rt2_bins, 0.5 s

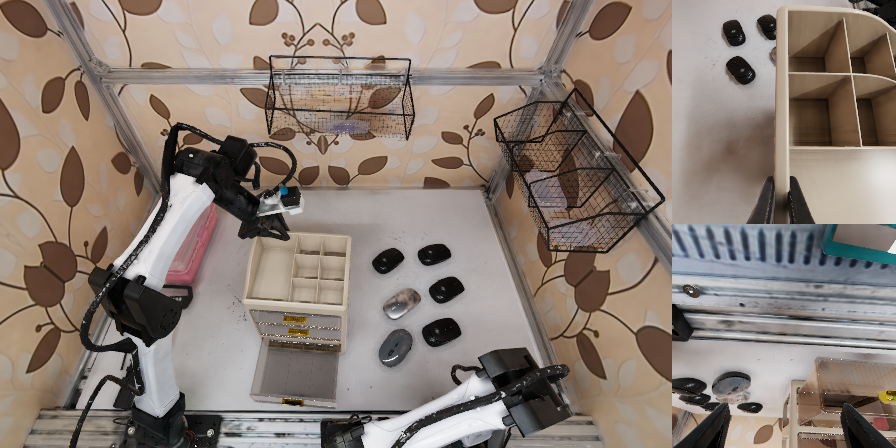R -3 -87 97, 45 -1 -89, -3 100 -3, 80. L 334 64 278, -5 -63 -77, -100 7 0, 9. Camera -129 -58 883, 63 1 -78, 1 -100 -1

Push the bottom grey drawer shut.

0 127 174 114 127 121 119 55 128 128 128 128 128 128 247
